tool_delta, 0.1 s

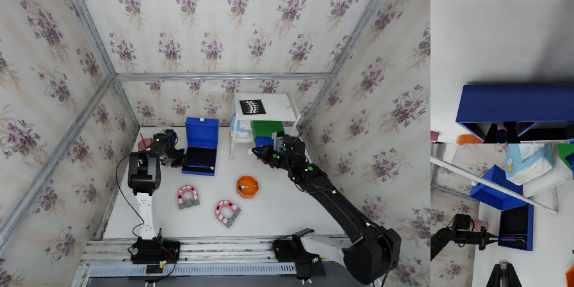R 184 607 460, -59 43 69, 61 79 2, 7. L -151 841 527, 45 89 0, 6 -3 100, 9. Camera 882, 1 77 63, 100 -1 0

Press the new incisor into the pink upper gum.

R462446512539484524494 L505491505504503498515
